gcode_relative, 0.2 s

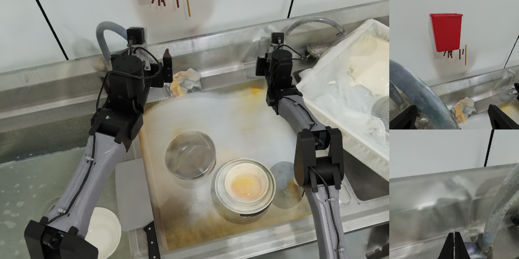R 741 -414 186, 94 -24 -22, -25 -97 -1, 3. L 611 -17 408, 94 -32 -14, -32 -95 1, 91. Camera 6 -5 988, 53 -10 -84, -23 -97 -2

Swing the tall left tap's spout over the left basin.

T1 G91 G1 X3.7 Y0.2 Z-5.6 A0.0 B0.4 C0.4 S3.7
T2 G91 G1 X5.0 Y-1.9 Z2.6 A-0.6 B-1.1 C0.0 S91.9
